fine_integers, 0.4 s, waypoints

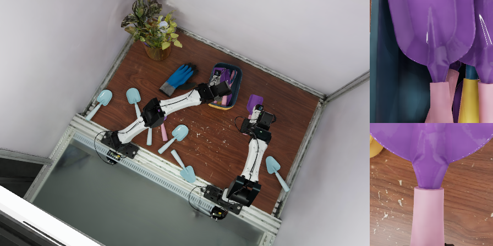R 373 -244 150, 33 20 -92, 20 -97 -14, 23. L 477 -15 107, 52 1 -85, 19 -98 10, 38. Camera -36 -100 1482, 20 10 -97, 46 -89 0
37315,-24374,15013,-29045,-2620,-5329,2278,47668,-1511,10713,29616,3232,8339,3821

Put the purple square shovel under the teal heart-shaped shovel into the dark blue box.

39591,-20505,15481,-29362,-2631,-5557,1663,43895,-380,16137,29392,4134,10209,3776
